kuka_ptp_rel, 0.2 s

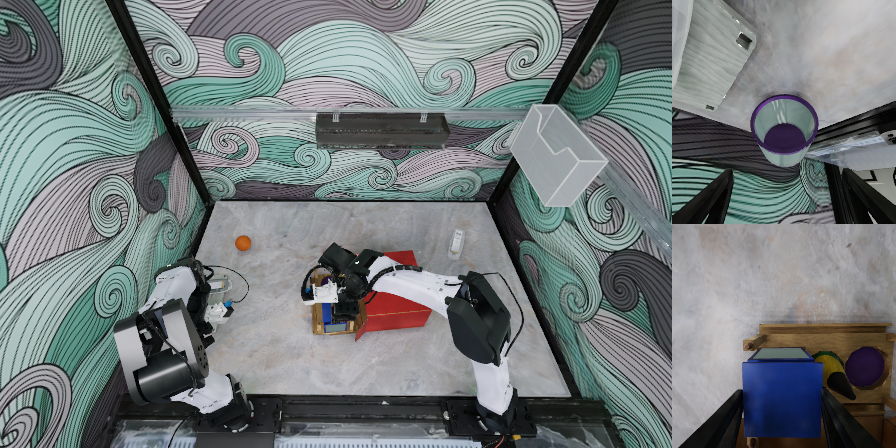R joints 52 117 92 -50 -14 -42, 244 77 92, -2 35 -94, 100 9 2, 63. L joints 24 87 53 -67 -29 67, 149 458 90, -35 36 -86, -72 -70 0, 88. Camera -122 68 884, 65 1 -76, 1 -100 0

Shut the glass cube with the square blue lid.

R: PTP_REL {A1 -0.03, A2 1.59, A3 0.86, A4 -1.06, A5 0.04, A6 -0.45}
R: GRIP(53.3)
L: GRIP(88.0)
